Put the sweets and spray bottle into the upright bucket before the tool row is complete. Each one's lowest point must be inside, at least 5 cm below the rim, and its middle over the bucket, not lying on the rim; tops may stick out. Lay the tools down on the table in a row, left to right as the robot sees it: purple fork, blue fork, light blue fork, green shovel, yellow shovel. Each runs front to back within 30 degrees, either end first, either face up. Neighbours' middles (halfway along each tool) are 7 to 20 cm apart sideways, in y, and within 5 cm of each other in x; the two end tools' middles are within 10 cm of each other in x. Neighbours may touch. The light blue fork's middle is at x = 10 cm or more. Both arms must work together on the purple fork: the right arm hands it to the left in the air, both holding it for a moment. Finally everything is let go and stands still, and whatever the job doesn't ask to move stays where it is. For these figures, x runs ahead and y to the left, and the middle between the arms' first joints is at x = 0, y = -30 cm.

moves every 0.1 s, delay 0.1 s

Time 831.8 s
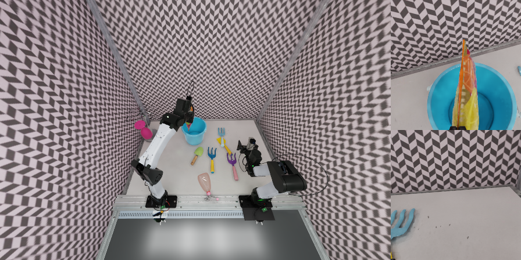C550 R594687377508511599600502492094 L486627391516555582596509474003

L503475517512499495499
L504476515511499496499
L504480512509500496499
L503484509507500497499
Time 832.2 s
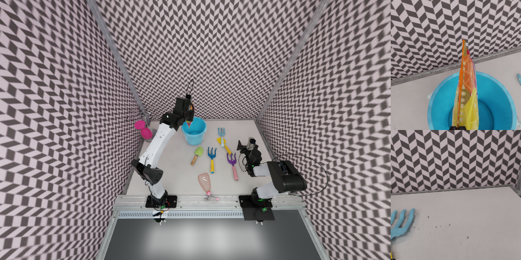C550 R594687377508511599600502492094 L487624393517551584596509475002

L501489506505500498499
L501494503503500499499
L501497501
hold
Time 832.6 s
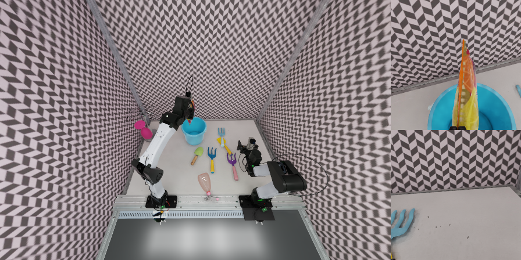C550 R594687377508511599600502492094 L487621395518546587597508475002

hold
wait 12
L502514503496501501499
L505526506494502503499
L507539509491502504499
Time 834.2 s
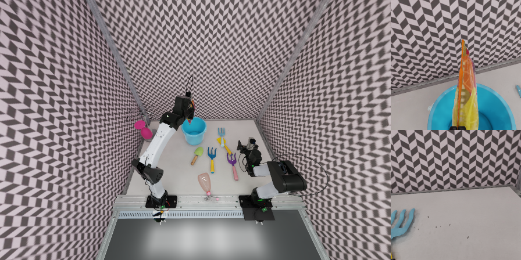C550 R594687377508511599600502492094 L487621396518547587597508475002

L508550510488502506499
L507550509488502506499
L506552509488501507499
L505552508488501508499
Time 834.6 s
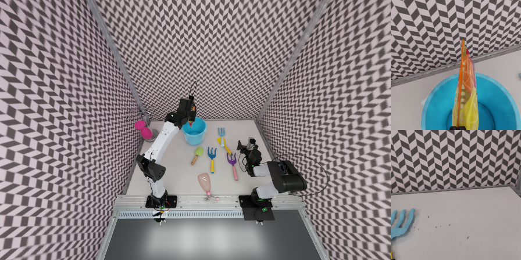C550 R594687377508511599600502492094 L490633399517555582596511473002

L504545507490501508499
L506547507490500509499
L507549508490499510499
L505541506492499509499
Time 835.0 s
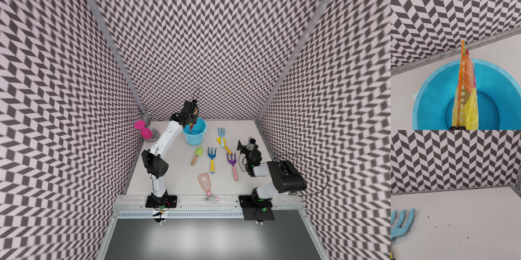C550 R594687377508511599600502492094 L492645402514563576595514471002

L506540505493499509499
L506535504495499509499
L506534504496498508499
L506537504497498508499
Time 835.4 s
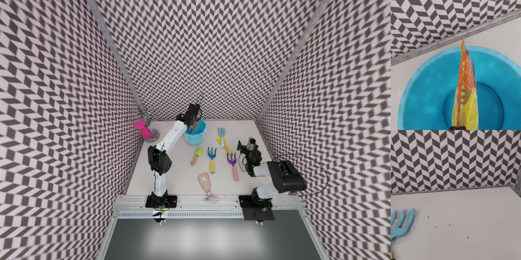C550 R594687377508511599600502492094 L494656405510569572593518470002

L505539504497498508499
L504538503498498508499
L502527503499498506499
L502524502499498505499
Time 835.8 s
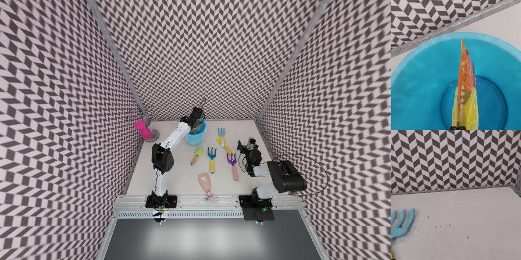C550 R594687377508511599600502492094 L497666405505572569592523469002

L501522502500499505499
L501523502499499505499
L500523501499499505499
L500520500499499505499
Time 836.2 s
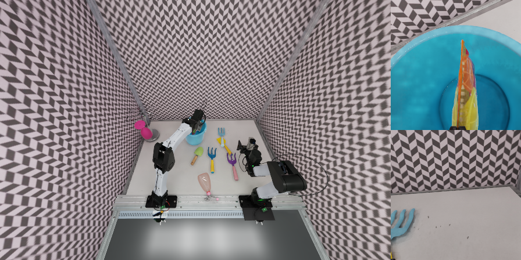C550 R594687377508511599600502492094 L498671406504573569592525469002

L500519499499499505499
L500518498498499505499
L500519498498499505499
L499519498498499505499
